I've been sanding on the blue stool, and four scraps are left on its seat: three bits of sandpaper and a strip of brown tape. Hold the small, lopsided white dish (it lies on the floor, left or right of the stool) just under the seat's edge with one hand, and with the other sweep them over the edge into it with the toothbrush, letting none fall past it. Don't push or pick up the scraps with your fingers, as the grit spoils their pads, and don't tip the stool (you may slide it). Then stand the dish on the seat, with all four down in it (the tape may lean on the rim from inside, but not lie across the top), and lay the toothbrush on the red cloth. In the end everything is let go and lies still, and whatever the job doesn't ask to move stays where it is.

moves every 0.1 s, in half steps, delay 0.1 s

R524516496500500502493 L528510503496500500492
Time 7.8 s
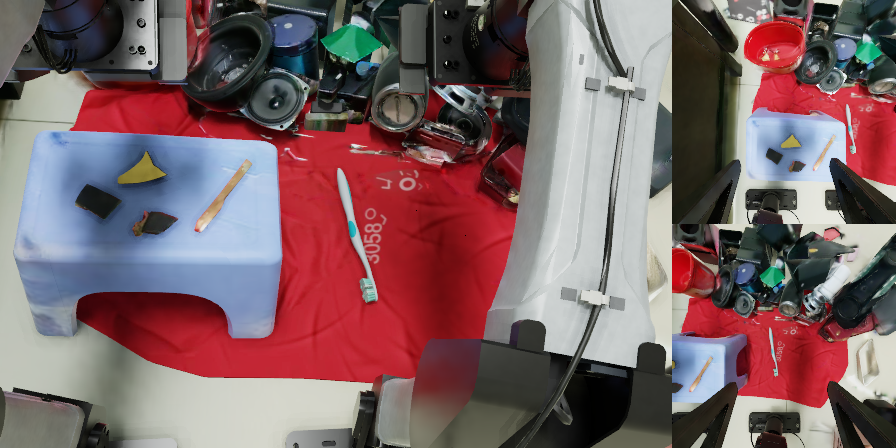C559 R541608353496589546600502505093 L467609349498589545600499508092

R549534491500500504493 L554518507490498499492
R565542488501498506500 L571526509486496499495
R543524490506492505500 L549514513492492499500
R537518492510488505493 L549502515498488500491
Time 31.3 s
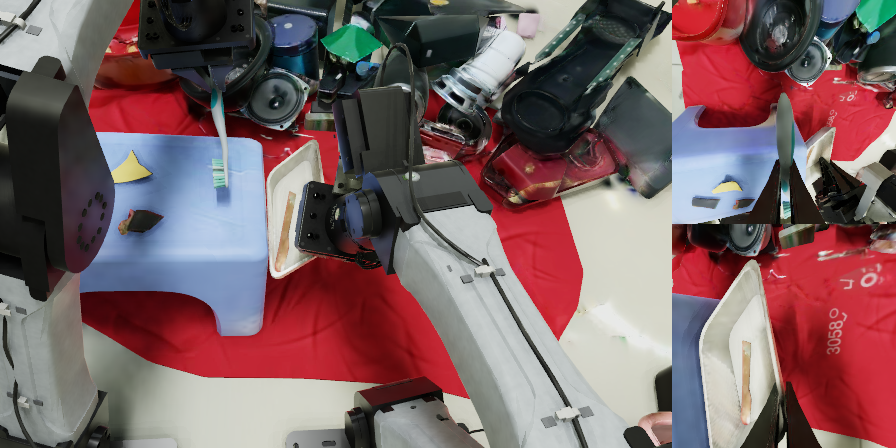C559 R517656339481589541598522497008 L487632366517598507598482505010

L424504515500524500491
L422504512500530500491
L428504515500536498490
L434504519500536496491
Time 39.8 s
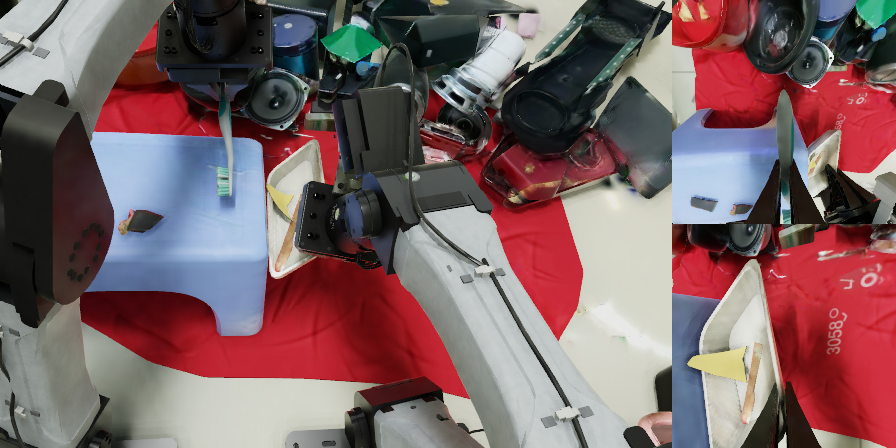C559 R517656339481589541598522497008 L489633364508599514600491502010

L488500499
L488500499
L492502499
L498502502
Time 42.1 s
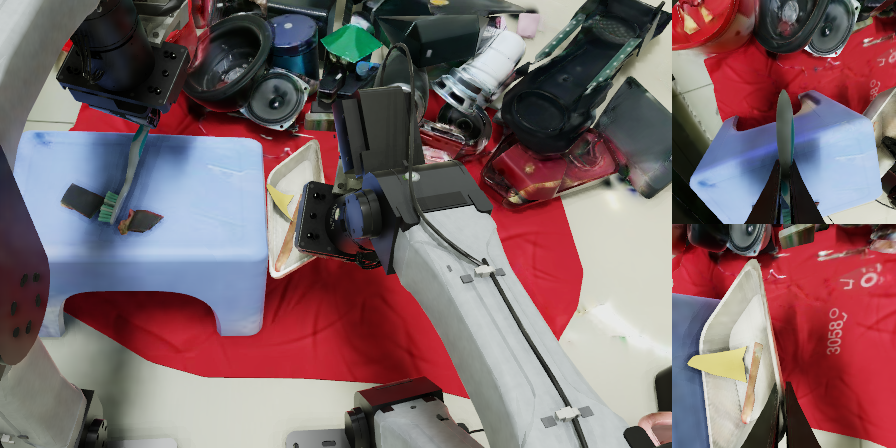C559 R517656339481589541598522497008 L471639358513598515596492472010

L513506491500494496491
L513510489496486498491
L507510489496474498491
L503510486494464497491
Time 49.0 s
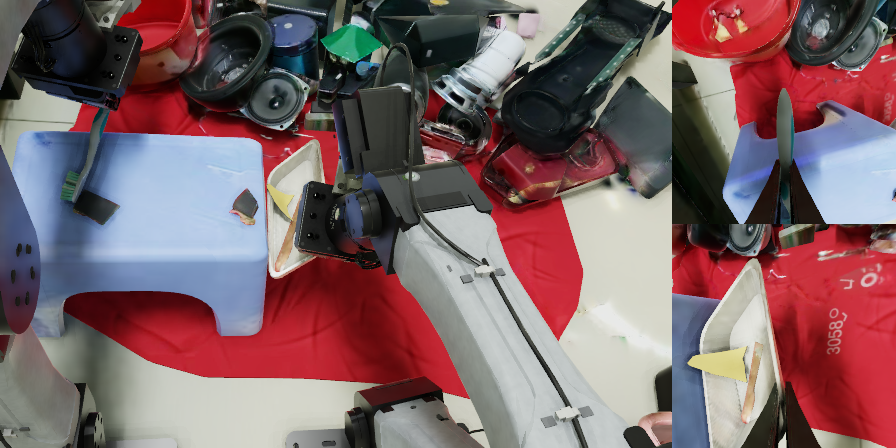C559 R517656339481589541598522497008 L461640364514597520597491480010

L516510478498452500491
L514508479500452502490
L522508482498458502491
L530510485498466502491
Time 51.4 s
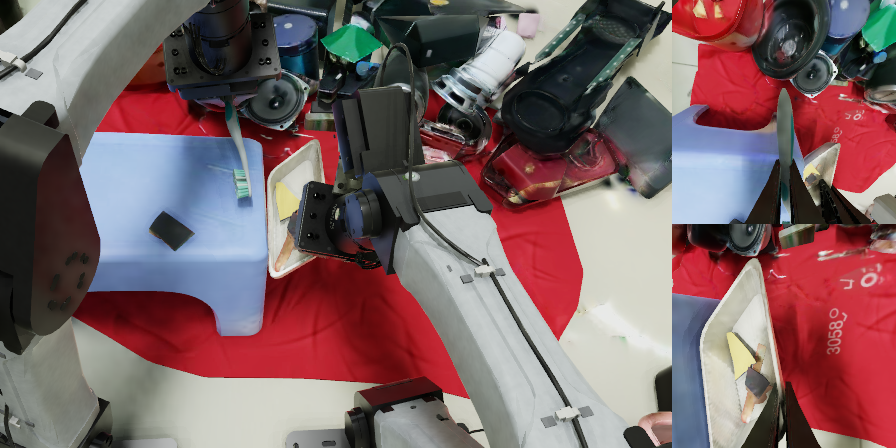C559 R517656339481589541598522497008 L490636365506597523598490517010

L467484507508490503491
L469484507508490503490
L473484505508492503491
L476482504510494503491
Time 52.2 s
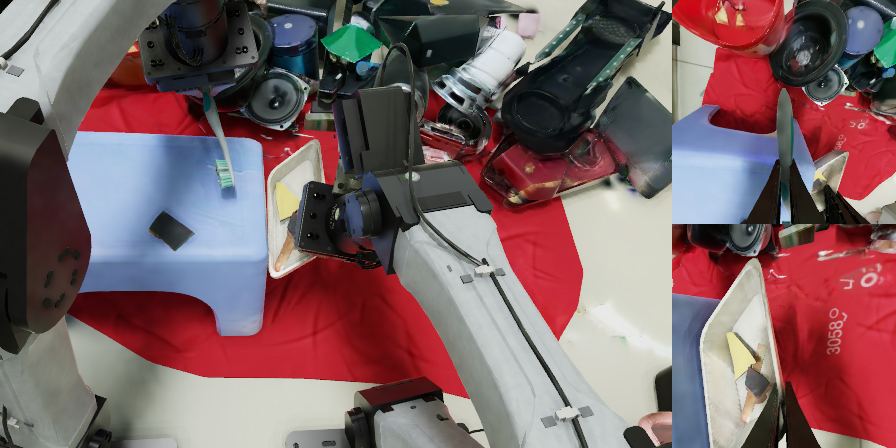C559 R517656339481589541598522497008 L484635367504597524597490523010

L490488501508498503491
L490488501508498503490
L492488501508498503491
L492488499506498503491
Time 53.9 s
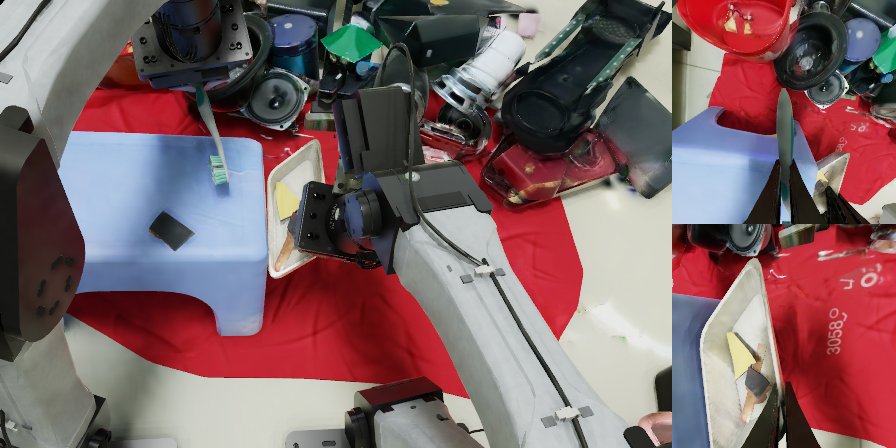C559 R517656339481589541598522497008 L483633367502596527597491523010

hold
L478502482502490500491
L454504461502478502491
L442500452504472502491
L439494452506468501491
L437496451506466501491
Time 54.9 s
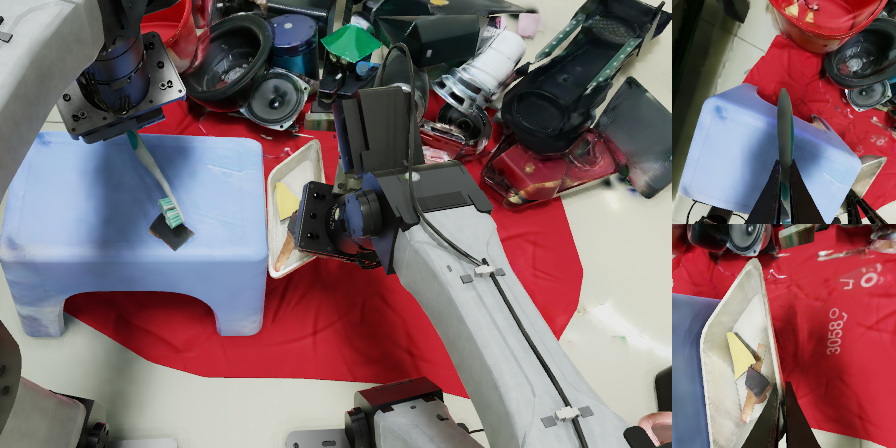C559 R517656339481589541598522497008 L465634352494596528587491548010

L448510455502470502491
L458518458500472500491
L475524473498482500491
L487524491500490500491
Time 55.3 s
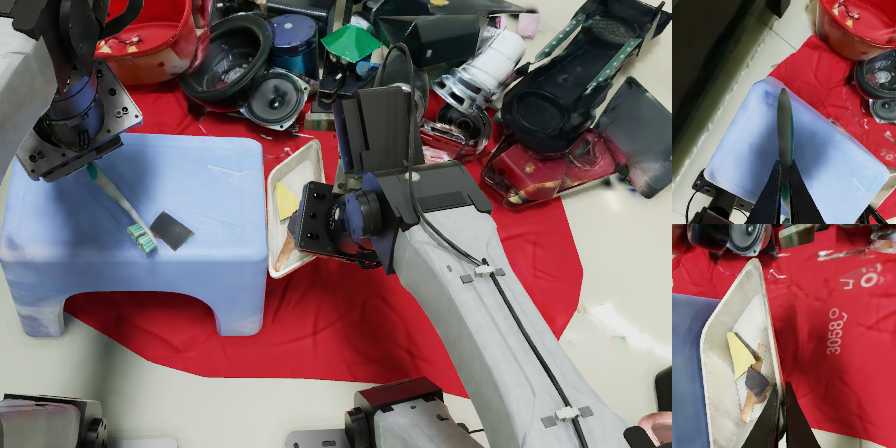C559 R517656339481589541598522497008 L457636344489595528578491561010

L498520504
L502518504
L505510511
L509508515
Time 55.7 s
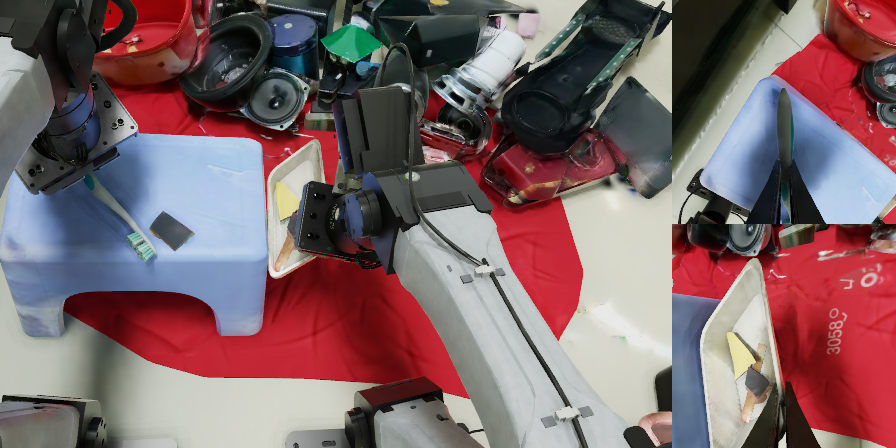C559 R517656339481589541598522497008 L456639343489595528577490563010

L523508528498506502491
L536508544498514502491
L555508558498524502491
L564502563500532500490
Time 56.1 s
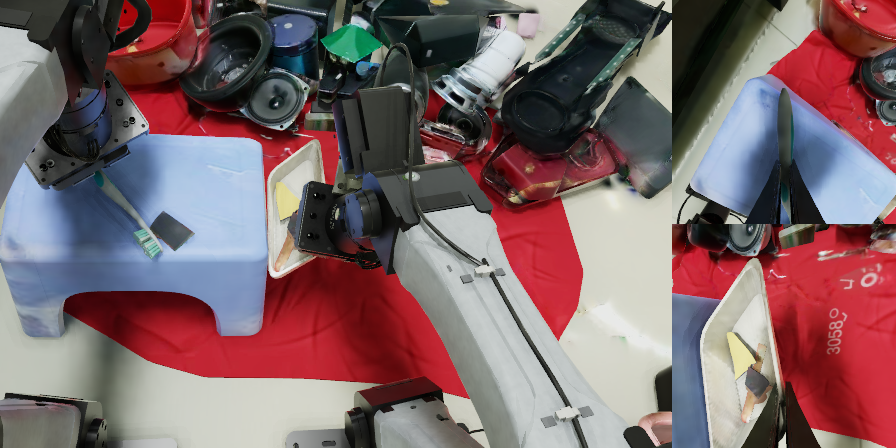C559 R517656339481589541598522497008 L460640347490596527580492559010

L574498562502538500490
L581496558502542500490
L583496551502538498490
L580496544500532498490
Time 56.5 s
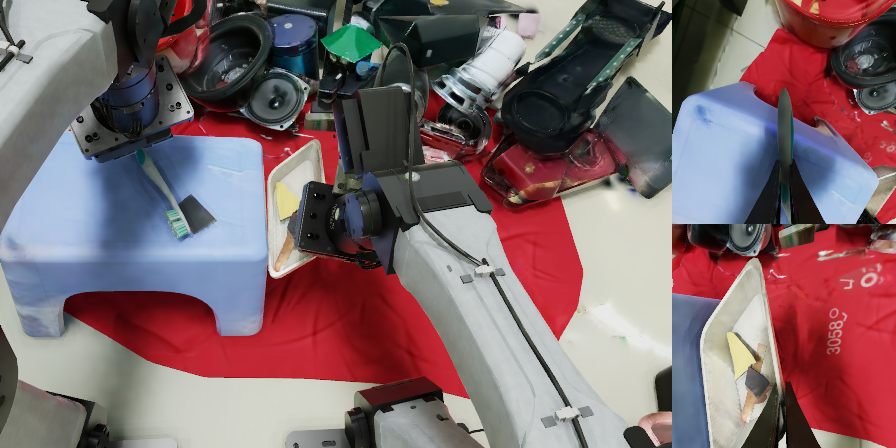C559 R517656339481589541598522497008 L469641354493595529589492545010

L575496536500520496490
L569496533500512496490
L569496531500506496490
L571496533
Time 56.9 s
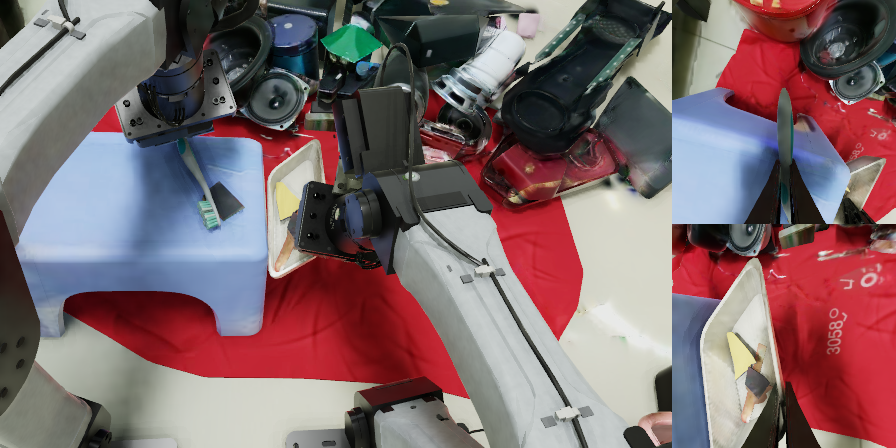C559 R517656339481589541598522497008 L479641358497596529593493535010

L571496533
L567496531
L567498529
L567500529
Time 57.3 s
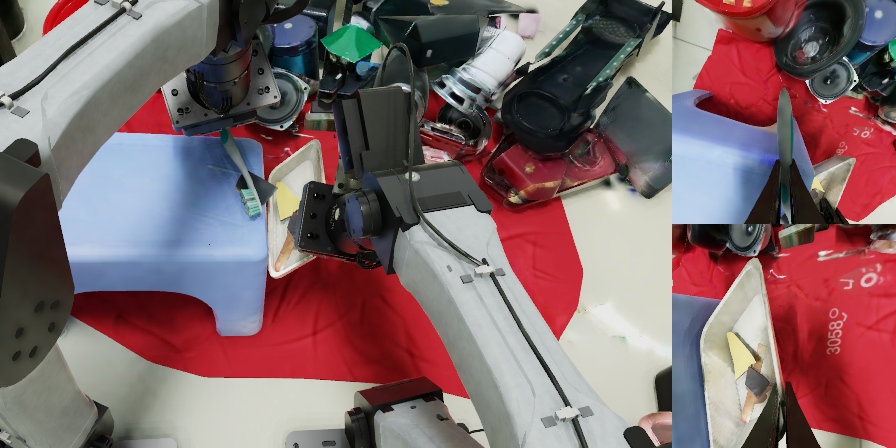C559 R517656339481589541598522496008 L491641362499595530594491534010

L530474521502494502490
L491448511504490502490
L467446513506486501490
L462460520506486501490
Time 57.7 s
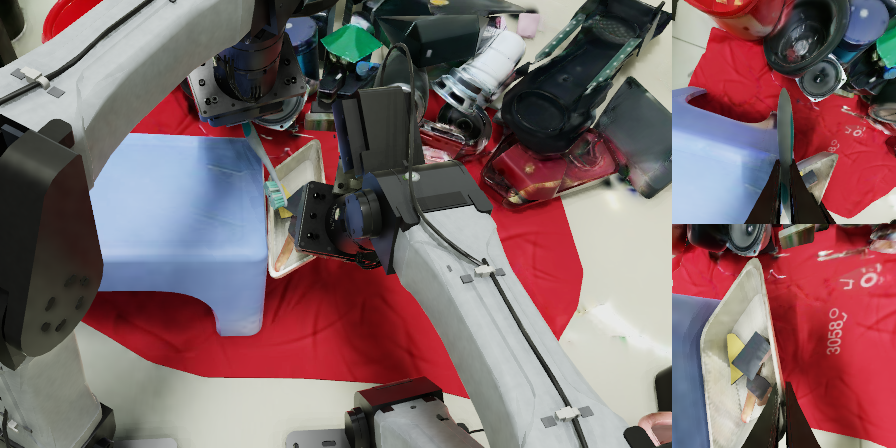C559 R517656339481589541598522496008 L493638363497596528593493535010

L462472516506486501490
L473472513506490499490
L479474512506492499490
L481472510506494499490
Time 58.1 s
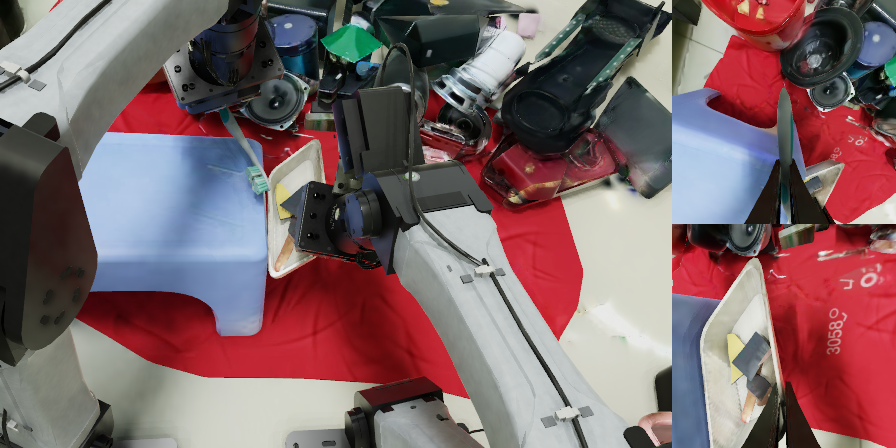C559 R517656339481589541598522496008 L487637365494596528590493542010

L483472508506494499490
L485470509506496499490
L485470509508496499490
L489472509508496499490
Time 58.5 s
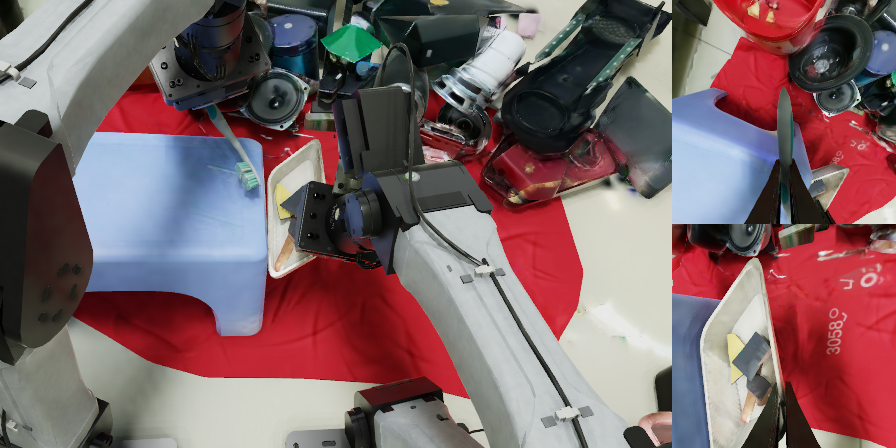C559 R517656339481589541598522496008 L484636365493596527589493545010

L493474507506498499490
L497476508506498499490
L499478508
L501478508506500499490
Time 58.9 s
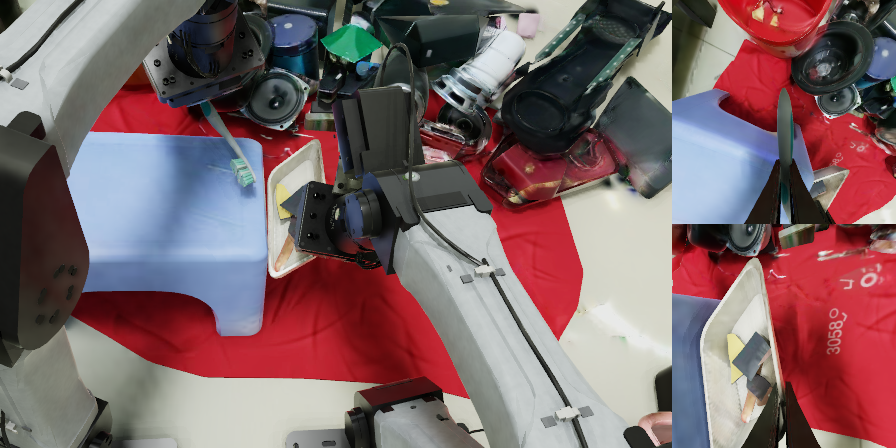C559 R517656339481589541598522496008 L483635365493596528588493546010

L501478508
L499482506
L500488502
L498494500
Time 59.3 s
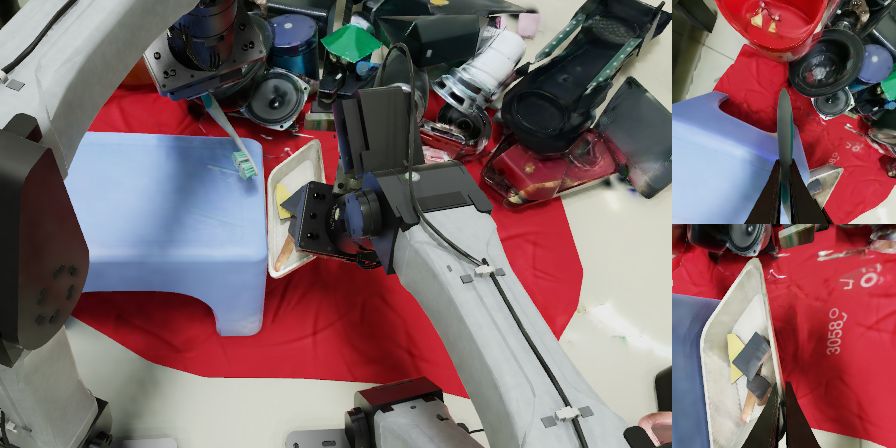C559 R517656339481589541598522496008 L483633366494595530588491546010

hold
hold
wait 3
L487500513498484500490
L471500525496470500490
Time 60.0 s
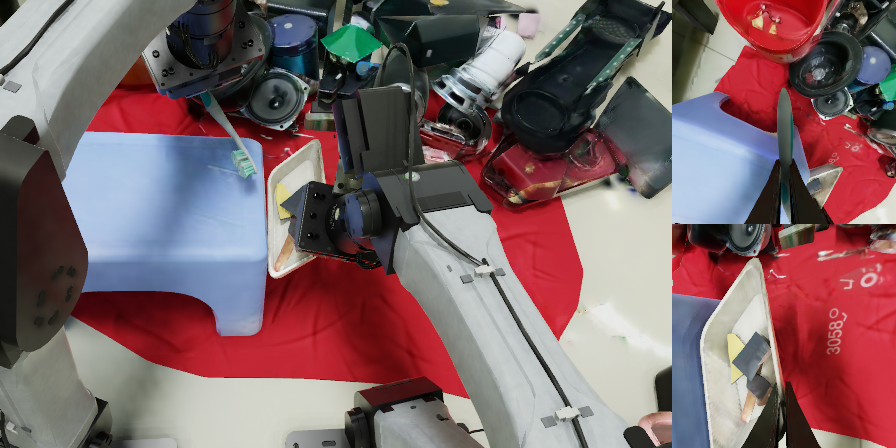C559 R517656339481589541598522496007 L482632366493595530588491547010

R506470499492498501494 L466506535496462500490
R510440499484498500494 L468524535492460501490
R511416511486498503494 L475532530488464501490
R502402522496490504494 L475528530490464499490
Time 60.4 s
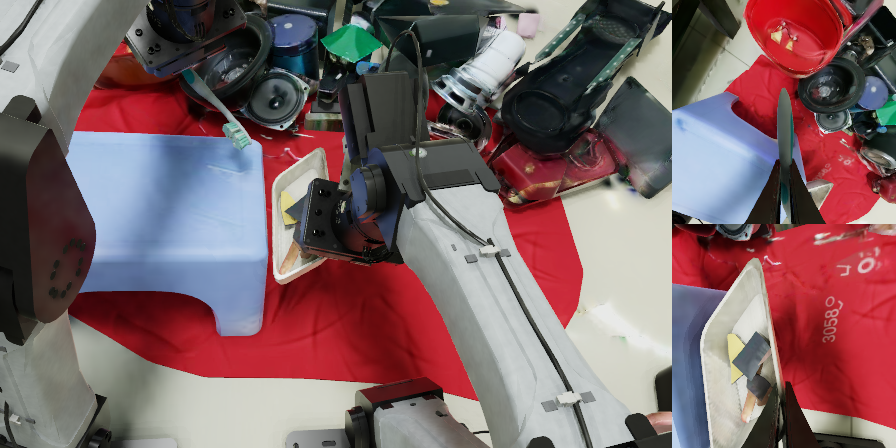C559 R519650337482593531598521494007 L477629371488595528578491562010

R494404518496482504494 L475524532492462499490
R490410515498478504494 L475524530492464499490
R468432517502468504494 L475530532492460501490
R450452517504458502494 L471536533490456501490
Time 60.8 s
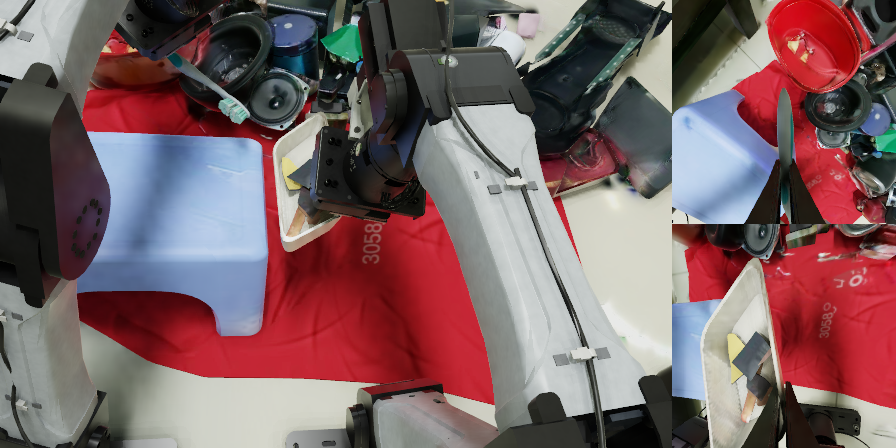C559 R518638338479595525598522499007 L472629374485596525567492574010

R442476512504454502494 L471544533490452501490
R443490508504454502494 L471550531490450499490
R447496507504456502494 L473562525490446499490
R445494511504456502494 L476572522490444499490
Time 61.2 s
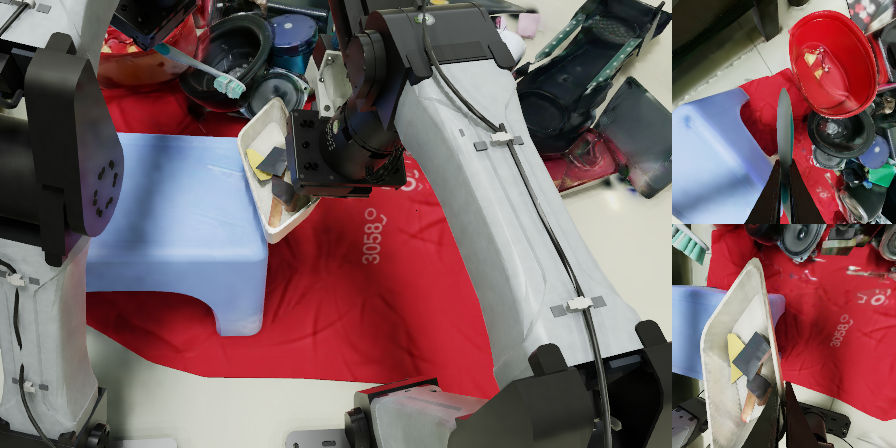C559 R511636339474595519596522519007 L467632379481596518549494587010

R444494513506454503494 L482586514488444499490
R444494513506454503494 L487594509488444501490
R444496513506454505494 L489602505488450501490
R442494512506456505494 L490612501488454501490
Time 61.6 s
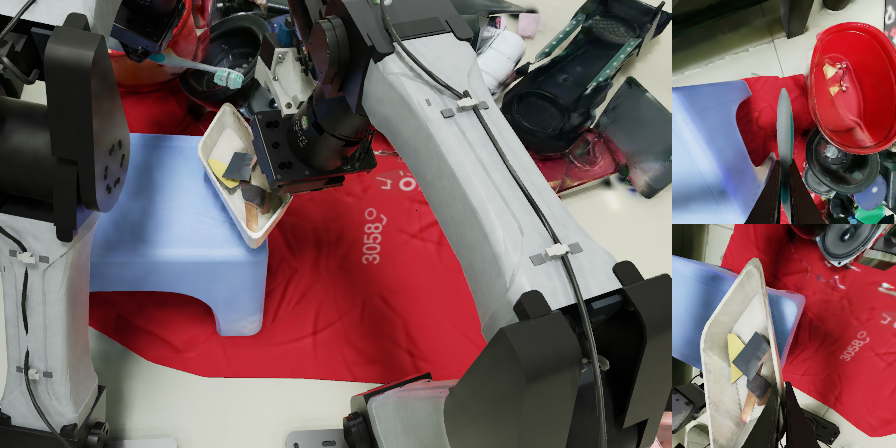C559 R502637341470595512588522542007 L464641382478597510521494598010

R455502510506462505494 L493626493486466501490
R467506509506468505494 L495632489484476500490
R475512508504474504494 L498632484484484502490
R481514504502480502494 L498632482484488502490
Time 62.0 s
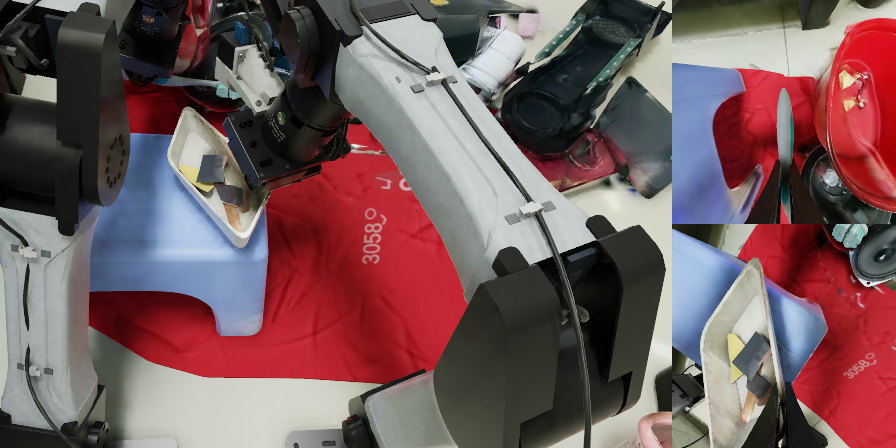C559 R497639342468594509581523554007 L463653383477597508509494599010

R486518499502486502494 L498632478484492502490
R490520495500490502494 L498634476484494502490
R493518491496494502494 L497614474484496502490
R495512489496494500494 L497596474484498502490
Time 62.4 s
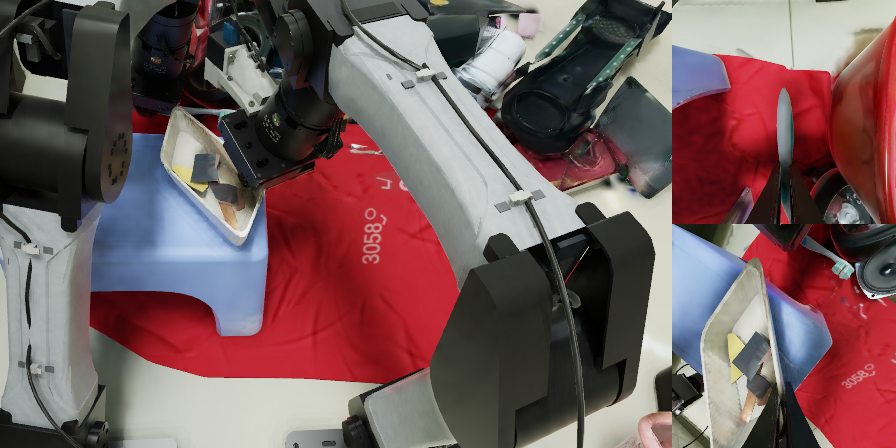C559 R496641343467594509578522559007 L463669383477597507505494600010

R495510491 L498572476484498500490
R495510491 L498562476486498501490
R497508494498496500514 L498558476486498501490
R497508494498496500511 L498554476486498501490
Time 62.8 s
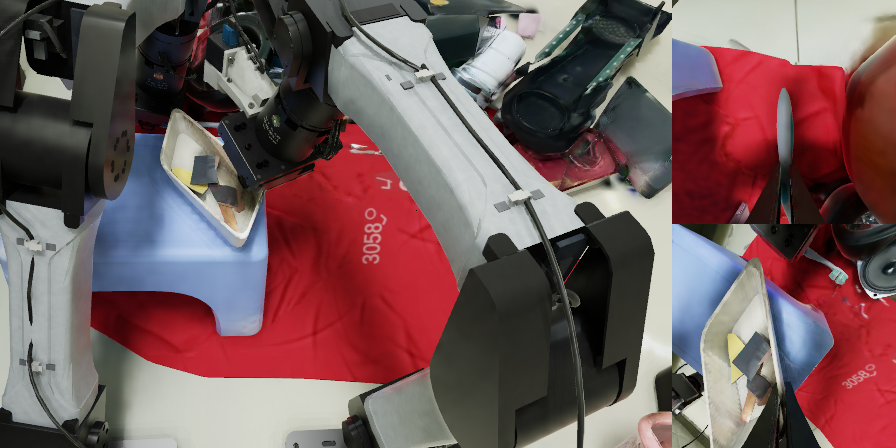C559 R496641343467594509578522559010 L463672383477597506505495600010

R499508494498496502507 L498550476486498501490
R498506496 L498550478486498501490
R509480495 L498550478486498501519
R517456496 L498550478486498501518
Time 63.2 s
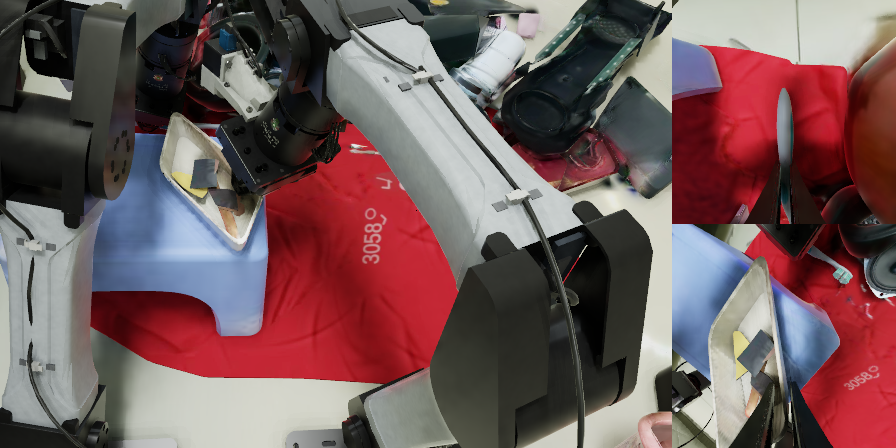C559 R495641342466594507576523560018 L463673383477597506505495600012

R526430499 L498542480488498501514
R531410513508502503500 L501524488494498501500
R547398513510502503519 L504484496
R559392512510500503519 L508458497
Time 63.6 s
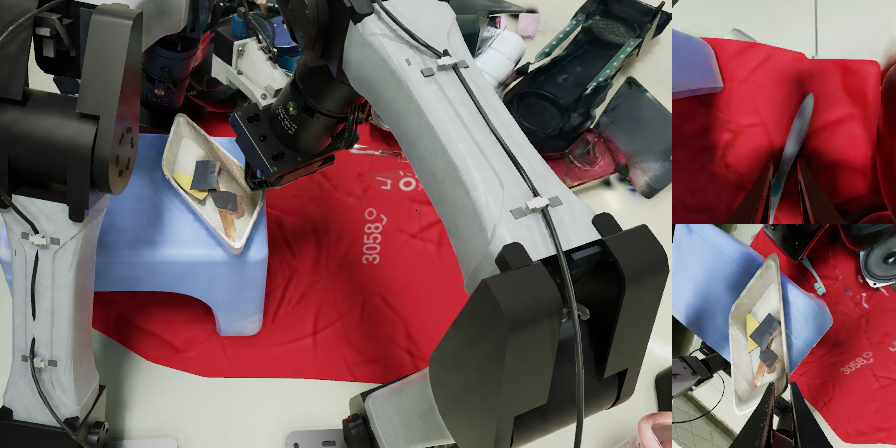C559 R500632339467594503576524560023 L463677381476597501505500600027

R543422516510500503509 L506430501
R520458518510498503500 L505412511
R507484511 L504410520510502497500
R505490507 L504414520512502497509
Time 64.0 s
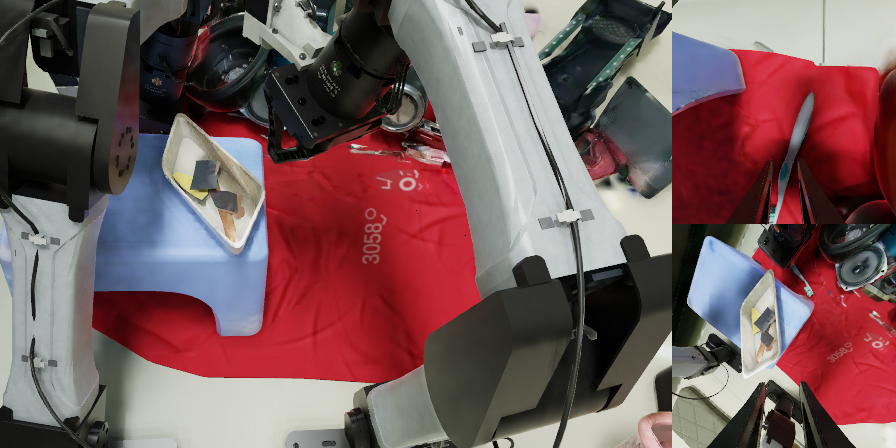C559 R505622340466594506576523561036 L463671378475597495504506600027

R505488507 L502420520512502497509
R505486507 L500426516512502497500
R505488507 L500432516512502497500
R504492504 L501438514512502497500
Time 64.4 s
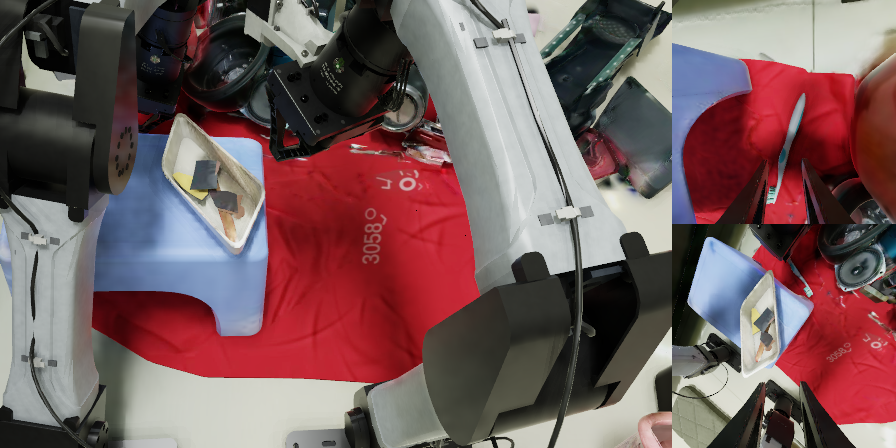C559 R506621341466594507576523561036 L462665379475597495503506600035

L501438512512502497500
L501440512512502497500
L501440512512502497500
L501440512512502497500
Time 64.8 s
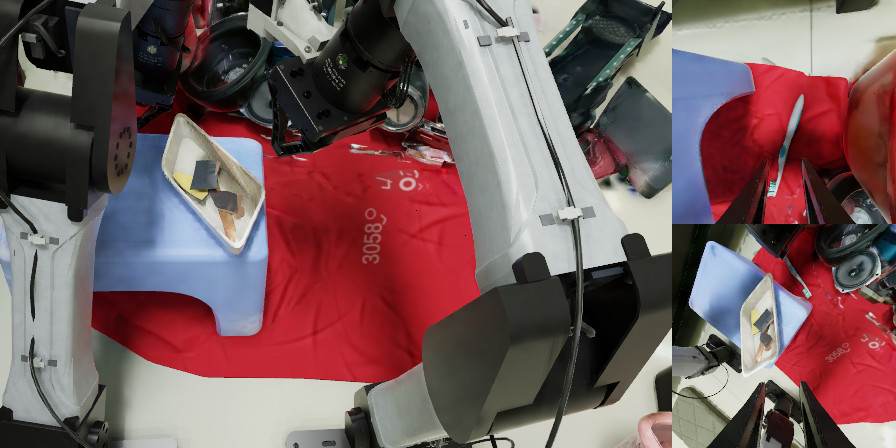C559 R506621341466594507576523560036 L462662379476597495503506600035

L501446510512502497500
L503452510512504497500
L503456508510504497500
L503456508510504497500
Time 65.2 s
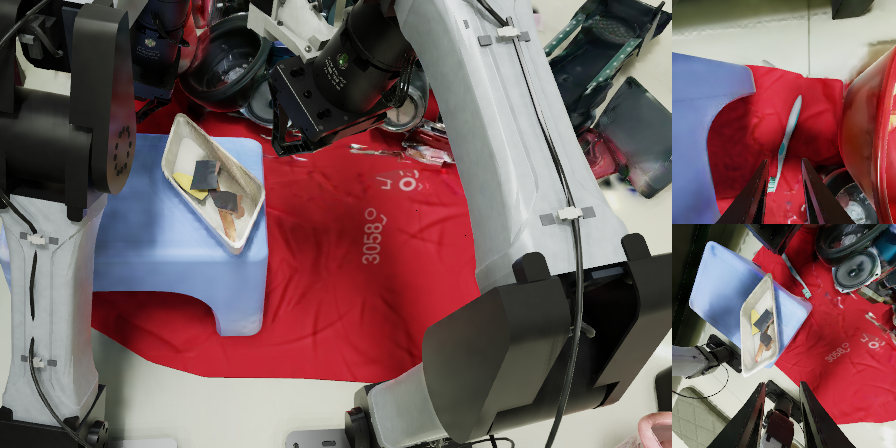C559 R506621341466594507576523560036 L462660380476597496503505600035

L503456508510504497500
L503458508510504497500
L503464506510502497500
L504472504508502499500
